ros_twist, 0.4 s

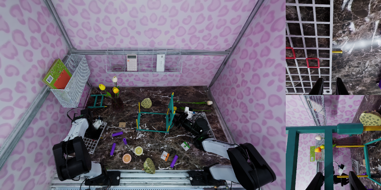R 324 -116 201, 69 73 -2, -3 0 -100, 40. L 226 384 61, -1 0 -100, -24 -97 0, 20. Camera -81 59 886, 63 1 -77, 0 -100 -1

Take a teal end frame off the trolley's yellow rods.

right_twist: {linear: {x: 0.000, y: 0.001, z: -0.001}, angular: {x: 0.01, y: 0.00, z: 0.01}}
right_gripper: {position: 0.000}
left_twist: {linear: {x: 0.000, y: 0.000, z: 0.000}, angular: {x: 0.00, y: 0.00, z: 0.00}}
left_gripper: {position: 0.020}
